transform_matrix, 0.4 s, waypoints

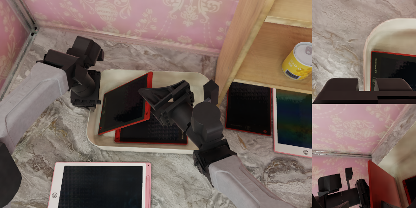R 455 77 169, 66 73 -15, 0 -20 -98, 59. L 438 240 64, 23 3 -97, 15 -99 0, 2. Camera 165 -6 775, 42 8 -91, 19 -98 1
right matrix: 0.750 0.002 0.661 0.455 -0.648 -0.201 0.735 0.077 0.135 -0.980 -0.149 0.169; gripper: 0.059
left matrix: 0.961 0.152 0.229 0.438 0.149 -0.988 0.033 0.240 0.232 0.003 -0.973 0.064; gripper: 0.002

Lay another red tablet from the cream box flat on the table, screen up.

right matrix: 0.788 0.062 0.613 0.455 -0.553 -0.368 0.748 0.084 0.272 -0.928 -0.256 0.149; gripper: 0.050
left matrix: 0.958 0.165 0.235 0.438 0.159 -0.986 0.044 0.241 0.239 -0.004 -0.971 0.066; gripper: 0.000
